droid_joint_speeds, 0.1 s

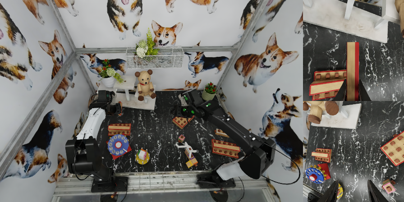R joints 30 84 81 -48 -8 34, 327 -86 244, 47 43 -77, 10 -89 -44, 47. L joints 3 89 73 -40 16 -6, 402 277 188, 56 -24 -80, -3 -96 27, 15. Camera -130 71 884, 65 -2 -76, -3 -100 0

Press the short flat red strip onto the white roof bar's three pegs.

[-0.07, 0.00, 0.11, 0.29, -0.09, 0.25, 0.48, -0.26, 0.00, 0.05, 0.13, 0.17, -0.10, 1.00]
